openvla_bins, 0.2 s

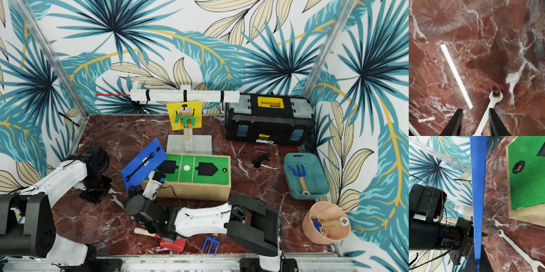R -252 184 763, -61 -38 70, 52 48 71, 4. L -402 242 857, -14 65 75, 32 -69 65, 33. Camera 896, 2 -62 -78

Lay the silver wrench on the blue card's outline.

128 128 128 128 128 129 0 128 128 128 128 128 128 90
